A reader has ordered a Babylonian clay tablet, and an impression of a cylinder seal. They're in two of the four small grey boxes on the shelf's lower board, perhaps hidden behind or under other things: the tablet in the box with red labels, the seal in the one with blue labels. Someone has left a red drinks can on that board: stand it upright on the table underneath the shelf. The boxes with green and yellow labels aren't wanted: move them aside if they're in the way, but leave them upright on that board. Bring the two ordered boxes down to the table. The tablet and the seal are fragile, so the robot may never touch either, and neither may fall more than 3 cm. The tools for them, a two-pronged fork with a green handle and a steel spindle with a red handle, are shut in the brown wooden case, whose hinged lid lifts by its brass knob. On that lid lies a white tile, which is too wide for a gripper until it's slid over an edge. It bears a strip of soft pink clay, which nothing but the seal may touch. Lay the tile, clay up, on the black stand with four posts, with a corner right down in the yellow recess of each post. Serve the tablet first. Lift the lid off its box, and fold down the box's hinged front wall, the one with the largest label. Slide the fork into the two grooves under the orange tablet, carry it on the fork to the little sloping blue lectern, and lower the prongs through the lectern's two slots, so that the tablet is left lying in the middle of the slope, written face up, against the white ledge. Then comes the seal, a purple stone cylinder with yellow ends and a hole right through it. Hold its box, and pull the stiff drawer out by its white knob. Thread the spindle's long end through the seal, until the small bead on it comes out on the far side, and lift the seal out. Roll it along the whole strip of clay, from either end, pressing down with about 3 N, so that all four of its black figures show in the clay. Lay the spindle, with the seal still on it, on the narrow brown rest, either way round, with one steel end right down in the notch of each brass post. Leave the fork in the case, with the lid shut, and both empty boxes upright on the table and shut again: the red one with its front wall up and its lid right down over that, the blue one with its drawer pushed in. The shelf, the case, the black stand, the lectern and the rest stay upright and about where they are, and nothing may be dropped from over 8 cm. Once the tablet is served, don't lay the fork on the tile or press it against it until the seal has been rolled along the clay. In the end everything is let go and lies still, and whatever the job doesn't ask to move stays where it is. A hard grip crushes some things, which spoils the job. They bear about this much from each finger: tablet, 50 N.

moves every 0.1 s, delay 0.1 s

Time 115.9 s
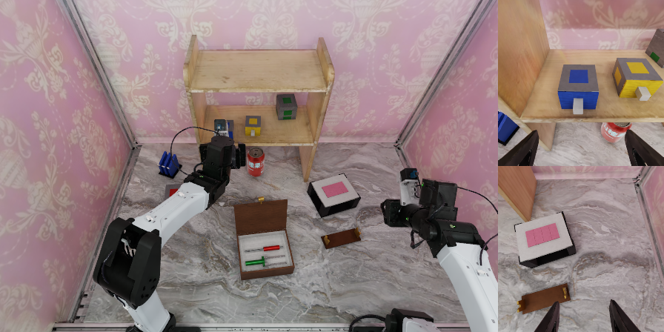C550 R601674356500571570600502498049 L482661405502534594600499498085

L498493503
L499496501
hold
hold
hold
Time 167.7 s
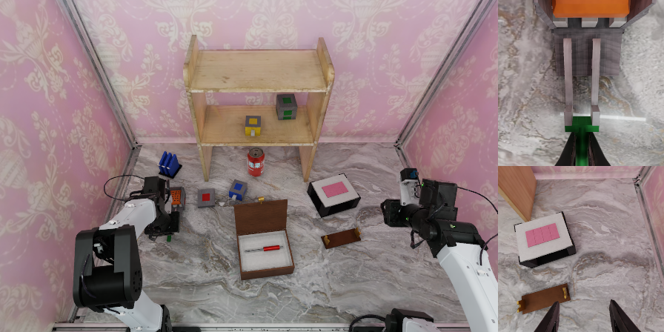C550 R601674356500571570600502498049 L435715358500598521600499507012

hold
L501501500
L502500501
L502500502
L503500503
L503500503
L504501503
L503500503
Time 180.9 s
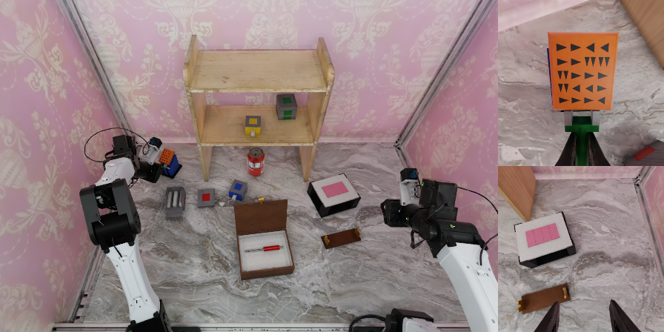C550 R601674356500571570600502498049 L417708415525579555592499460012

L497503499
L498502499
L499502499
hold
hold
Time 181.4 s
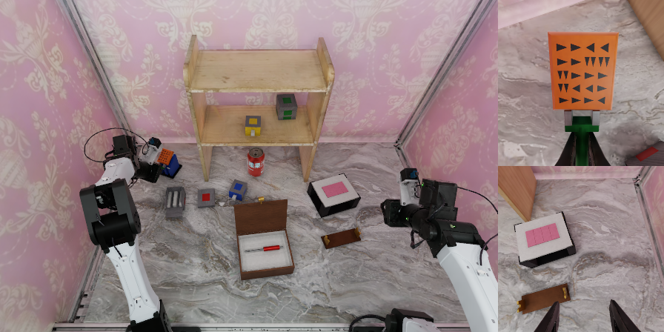C550 R601674356500571570600502498049 L416708415523580555593500462012

L501502499
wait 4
L501501501
L501503502
L501505503
L501507503
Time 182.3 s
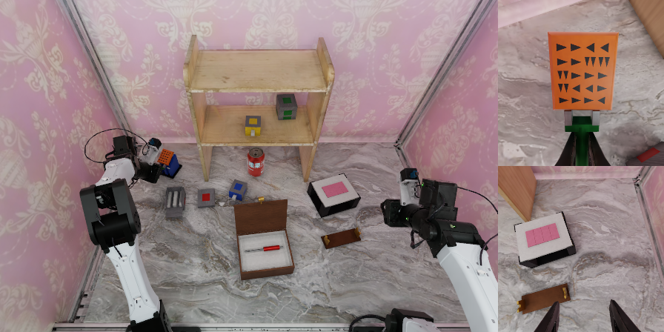C550 R601674356500571570600502498049 L416709415523580556593500462012

L502508503
L503507504
L502505503
L503503502
L503501502
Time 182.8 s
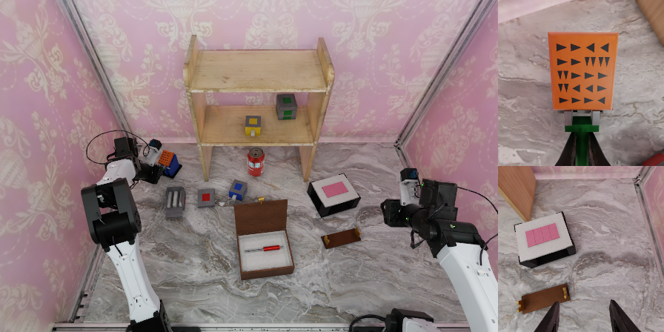C550 R601674356500571570600502498049 L416711416523580555593500463012

L503501502
L503501501
L503501501
L503501501
L502501501
hold
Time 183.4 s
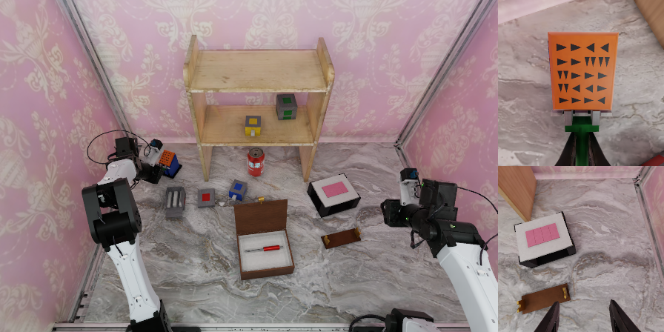C550 R601674356500571570600502498049 L417711416523580555593500462012

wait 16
L499500499
L498501497
L497502496
L497503494
L499506493
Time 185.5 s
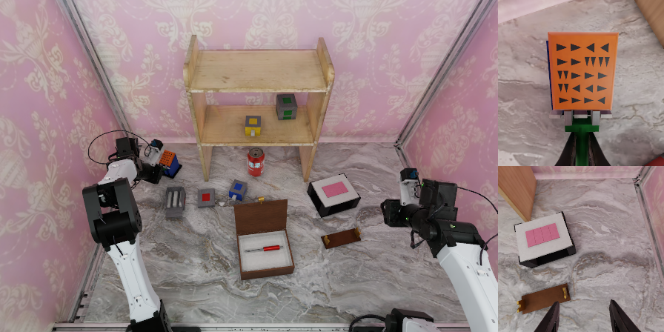C550 R601674356500571570600502498049 L417712416523580556593500462012

L500508492
L500507494
L499507494
L499507494
L499509494
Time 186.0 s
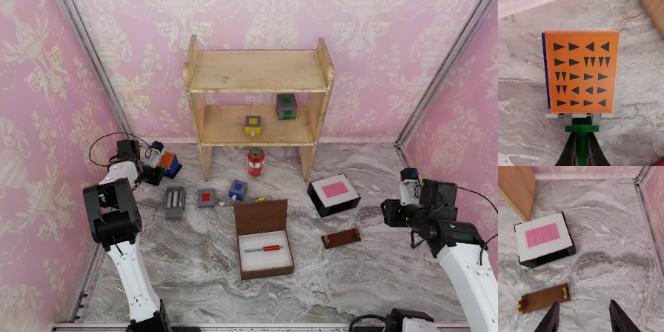C550 R601674356500571570600502498049 L417713416523580556593500462012

L499508494
L499507494
L499507494
L500507493
L499507493
L499507493
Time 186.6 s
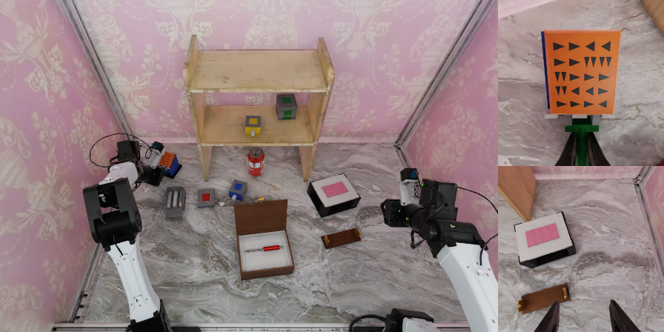C550 R601674356500571570600502498049 L417714416522580556593501462012

L500505494
L500502497
hold
L501498500
L501499500
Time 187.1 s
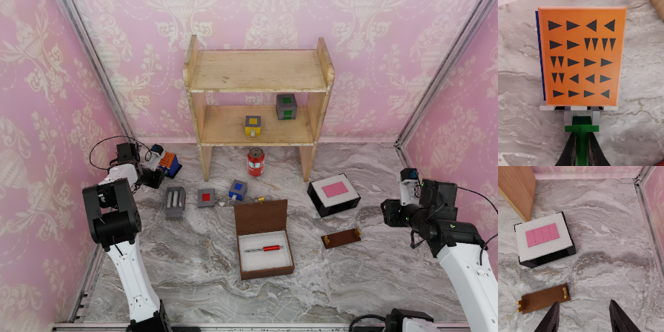C550 R601674356500571570600502498049 L416716414523580555593500462012

hold
hold
L501499500
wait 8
L499495500499500501490
L496492500498500502490
L494491499497500503490
L493490498496500504490
L491494495494499505490
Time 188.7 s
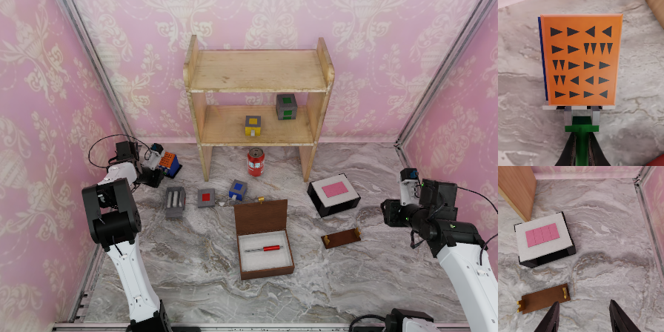C550 R601674356500571570600502498049 L416714414523581554592500461012

L490497492493499505490
L490500490492498506490
L489502489492498506490
L489502489491498506490
L489501489491498506490
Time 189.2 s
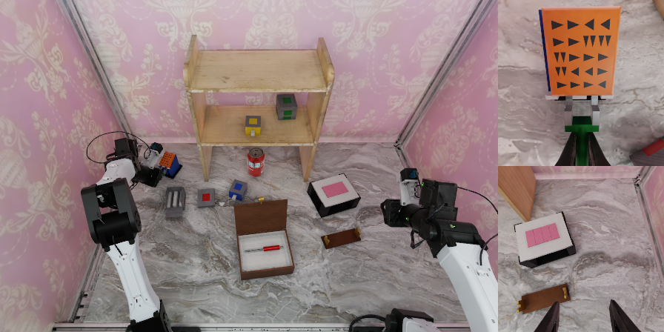C550 R601674356500571570600502498049 L415713412521585548592500460012

L489501489491498506490
L489503488491498506490
L489504487490498505490
L488504487490498505490
L488505487490498506490
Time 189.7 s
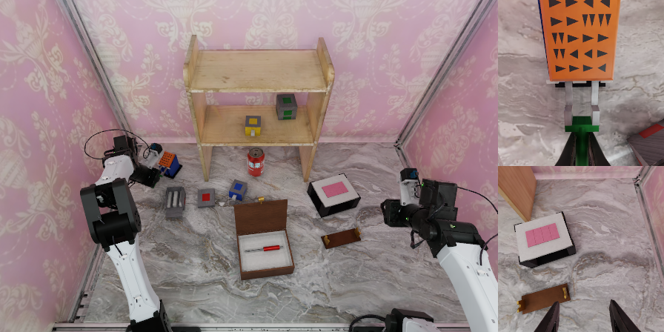C550 R601674356500571570600502498049 L414711409517589542592501460012

L488507485490498506490
L489509484489498505490
L488507484489498505490
L487507481489498505490
L487508476488498505490
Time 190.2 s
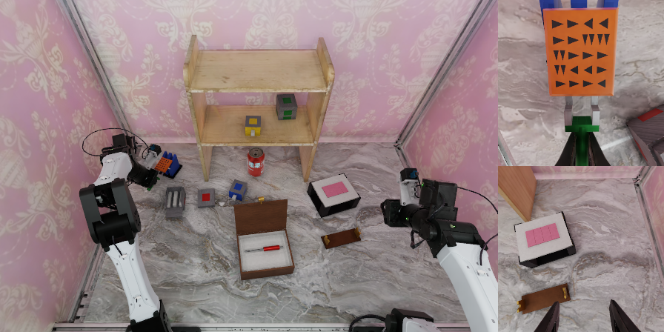C550 R601674356500571570600502498049 L412711405515593535592501460012

L490506464488497505490
L492501456489497504490
L496491449491497504490
L496475453496497504490
L496469464500497505490
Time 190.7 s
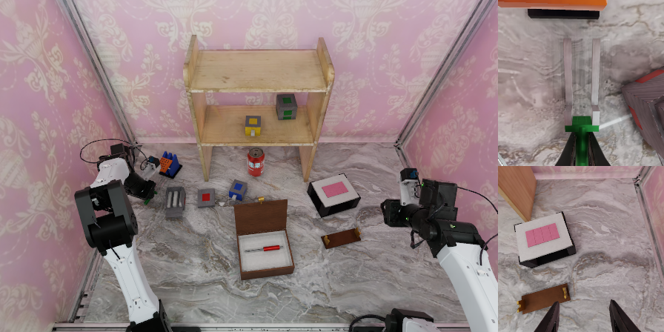C550 R601674356500571570600502498049 L411714389514597522592496462012

L498471465500497505490
L500478461498496504490
L499486467497496504490
L500487465497495504490
L502487462497494504490
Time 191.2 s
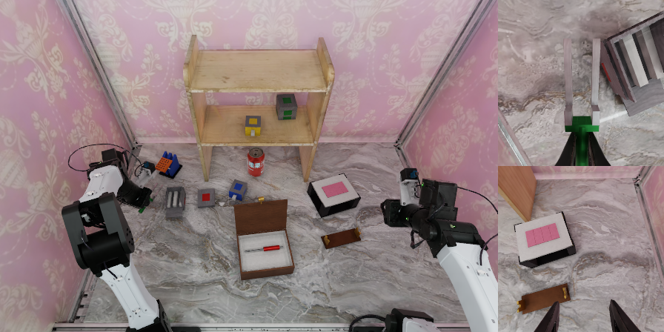C550 R601674356500571570600502498049 L413706378512596523593497464012

L502489466496494503490
L504489466497492504490
L507491464496490504490
L506496465495491503490
L508495466496489503490
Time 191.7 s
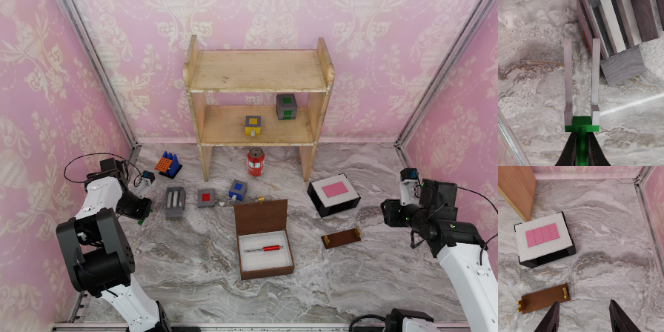C550 R601674356500571570600502498049 L417703364510597521595497470012

L511498464496488504490
L510500467495490503490
L513501469495489504490
L514503469495487504490
L518507464494486504490
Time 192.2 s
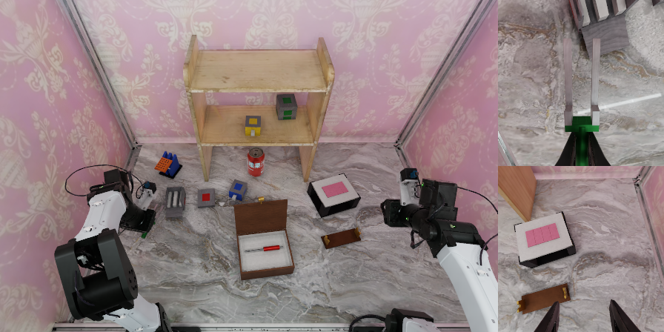C550 R601674356500571570600502498049 L423704352508598518598496479012

L520513471494484504490
L520518480494482504490
L518523485494482504490
L509517491496484505490
L504513498498485505490
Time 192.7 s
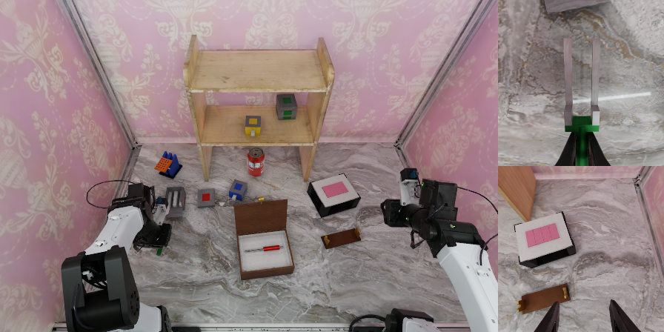C550 R601674356500571570600502498049 L434711343506599511600495492012

L503512503499487505490
L504514503498489505490
L503516501497490504490
L501514500497491504490
L498510499497492505490
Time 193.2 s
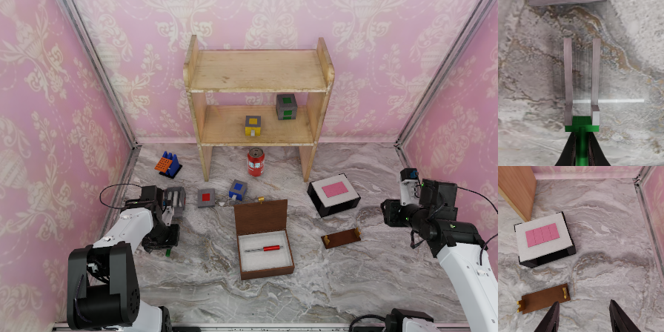C550 R601674356500571570600502498049 L437714345505599511600495501012

L496507501498494505490
L495506503498495505490
L494505505498496505490
L494504507498497505490
L494502507499497505490
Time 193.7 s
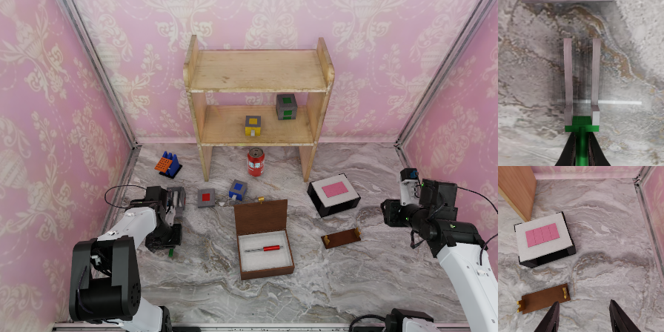C550 R601674356500571570600502498049 L438717346504599510600495505012

L494499507500497505490
L494499504500497505490
L494499503500498505490
L493499503500498505490
L494499502499498505490
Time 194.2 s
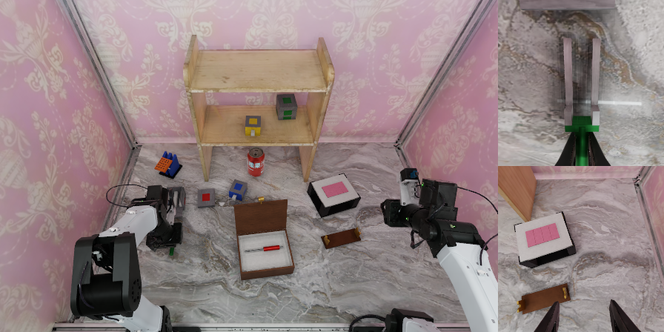C550 R601674356500571570600502498049 L438717347504599510600496506012

L494499502499498504490
L496499501
L497500498
L499500497
L500501497
